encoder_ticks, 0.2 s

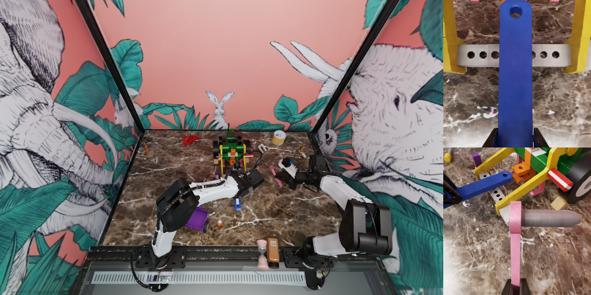R joints -7 83 47 -25 -51 -55, 325 -213 125, 40 73 -55, 88 -48 -1, 6. L joints -58 112 82 -43 -27 -56, 290 -15 72, 51 2 -86, 5 -100 0, 28. Camera -118 71 880, 63 -2 -77, 0 -100 2
1968,2994,2587,1760,1470,1426,6,1393,3326,2982,1556,1743,1405,28

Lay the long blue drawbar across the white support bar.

1964,2994,2591,1755,1473,1426,0,1399,3336,2983,1562,1747,1412,0
